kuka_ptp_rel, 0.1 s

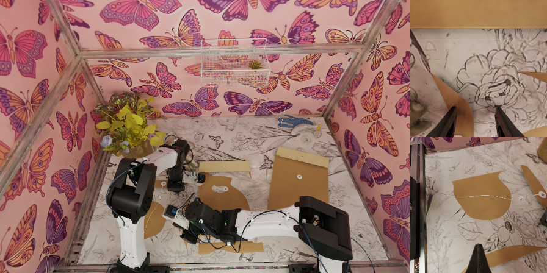R joints 73 109 64 7 0 -1, 148 181 100, 23 75 -62, 96 -29 0, 0. L joints -19 115 75 -51 -1 72, 332 196 19, -2 2 -100, -100 1 2, 48. Camera -111 69 904, 63 1 -78, -1 -100 -2

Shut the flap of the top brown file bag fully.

L: GRIP(46.9)
